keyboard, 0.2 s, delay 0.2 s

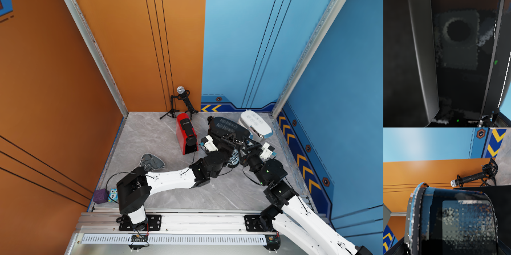R 224 606 398, -35 0 94, -2 100 -1, 82. L 178 605 412, 56 1 83, 4 -100 -1, 86. Camera 896, -1 78 63, 100 1 0

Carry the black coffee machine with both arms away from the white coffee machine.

R> a13 f3 s14 k1 e2 l1 x40 L> a13 f1 s13 k1 e2 x40
